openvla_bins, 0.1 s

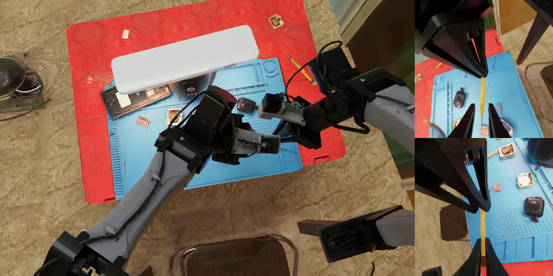R 156 -2 747, -60 37 71, 8 -85 52, 8. L 94 -1 743, 66 -2 75, -7 99 9, 22. Camera 817, 0 -22 -97

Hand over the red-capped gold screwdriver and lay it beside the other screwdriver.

134 131 128 126 128 128 6 124 124 123 131 129 124 65
